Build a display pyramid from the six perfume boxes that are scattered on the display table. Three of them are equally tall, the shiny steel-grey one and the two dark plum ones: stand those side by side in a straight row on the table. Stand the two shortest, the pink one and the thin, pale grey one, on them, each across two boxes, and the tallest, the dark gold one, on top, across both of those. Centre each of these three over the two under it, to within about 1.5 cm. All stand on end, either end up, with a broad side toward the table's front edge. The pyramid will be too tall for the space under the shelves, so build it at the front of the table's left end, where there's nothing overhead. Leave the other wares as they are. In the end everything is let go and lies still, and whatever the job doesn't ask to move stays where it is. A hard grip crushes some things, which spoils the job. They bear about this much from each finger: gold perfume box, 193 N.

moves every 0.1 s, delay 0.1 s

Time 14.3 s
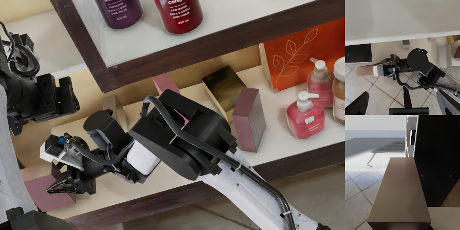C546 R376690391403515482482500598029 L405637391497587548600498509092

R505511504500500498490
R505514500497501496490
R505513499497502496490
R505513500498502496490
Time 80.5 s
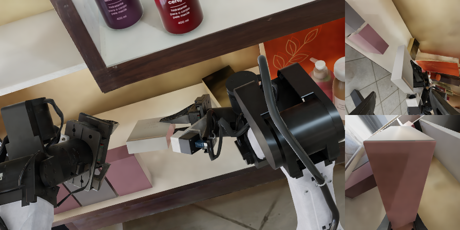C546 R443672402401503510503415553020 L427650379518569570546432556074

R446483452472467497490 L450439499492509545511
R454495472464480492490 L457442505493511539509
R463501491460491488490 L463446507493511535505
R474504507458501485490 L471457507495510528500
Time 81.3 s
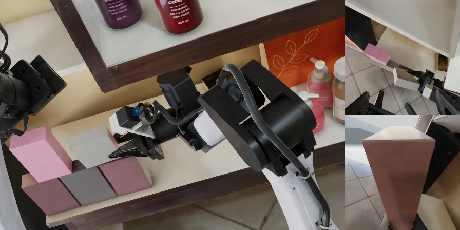C546 R418671392402511481478473594020 L407621381482578560582478553090

R491492513481506493490 L502493502503504502500
R493493509487504495490 L503495501503504501500
R493493507490503496490 L503495501503503500500
R496498502493502497490 L502496501502503500500
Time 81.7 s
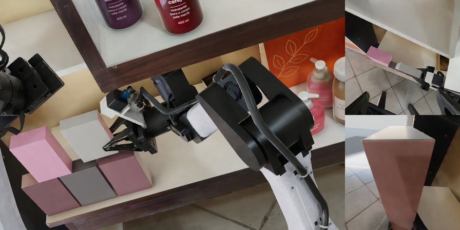C546 R415671396402515485484495599020 L406620381481577560583480552090

R498502497495501498490 L502496501502503500500
R500502496497500499490 L503496502502503501500
R500502496 L503496502502503501500
R501502496 L503496501502502500500
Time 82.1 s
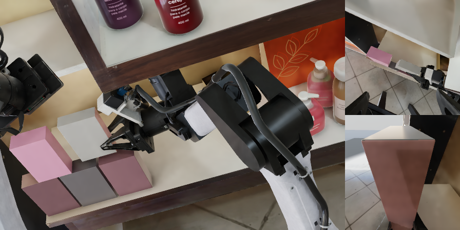C546 R415671397402516486486500599020 L406620381481577561583480552090

R501502496 L502497501
R501502496 L502497501
R501502496 L501497500
R501501496 L501498500
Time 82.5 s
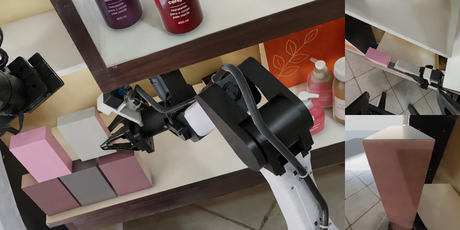C546 R414671397402516486486501599020 L407620381482577562584480550090

R501502496
R502502496
R502501497
R501500497
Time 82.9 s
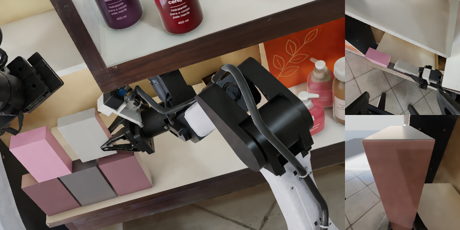C546 R415671397402517486486501599020 L407619381482576562584479550090

R501499498
hold
hold
hold
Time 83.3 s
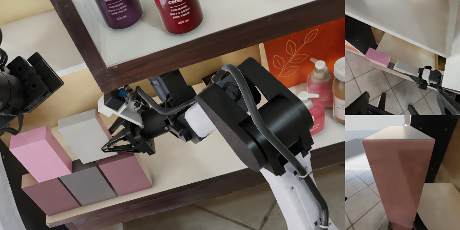C546 R415671396402516485485502599020 L407619381482576562584479550090

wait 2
R498499502501501500490
R496499504502502501490
R492496505504501502490
R490494507504501502490
R493503505
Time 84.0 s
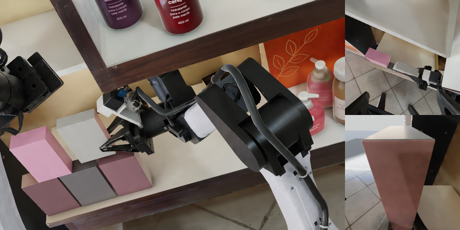C546 R414670396402515485484499599020 L407619381482576562584479550091

R496510504501501500490
R497513503498502498490
R498516501496502496490
R498513501496502497490
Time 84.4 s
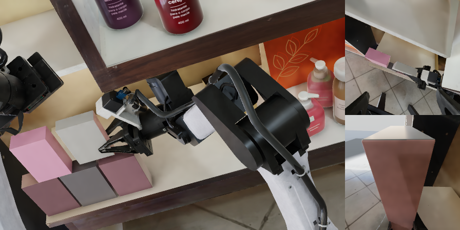C546 R413671395402514484484498599020 L407619381482576562584479550091

R498511502497502497490
R498511503497502497490
R498510504498502497490
R498510504498502498490
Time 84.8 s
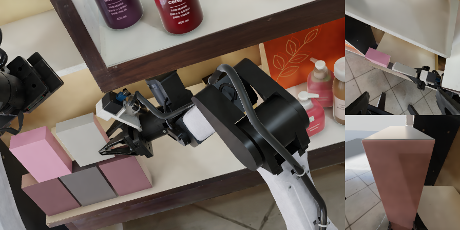C546 R413672395402515484484499599020 L407619381482576562584479550091

R498508504498502498490
R498506504
R499502503
R499500502
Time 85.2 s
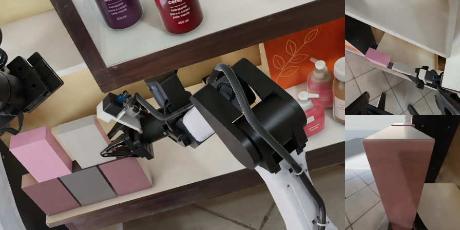C546 R413674395403516485485501599020 L407619381482576562584479550091

hold
hold
hold
R499499501500500500534
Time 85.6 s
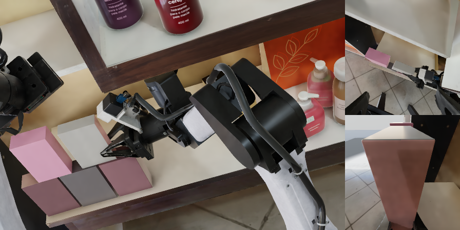C546 R413674396403517485485502599020 L407619381482576562584479550091

R500499501500500500534
R500499501500500500525
hold
hold
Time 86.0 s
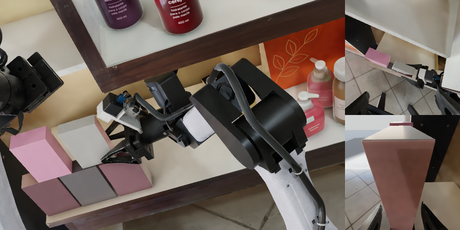C546 R413675396403517485485502599052 L407619381482576562584479550091

R499498501
R511491499504497503500
R522484497508495505500
R539485504502499503500
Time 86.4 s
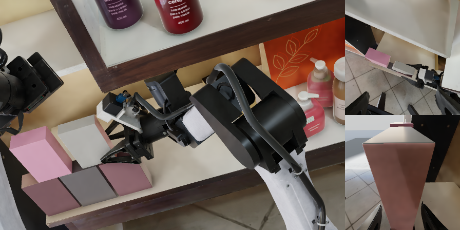C546 R413674395403517484484502599052 L407619381482576562584479550091

R554486514496506500500
R563503529489520493500
R565519539486532488500
R565529544487540484516
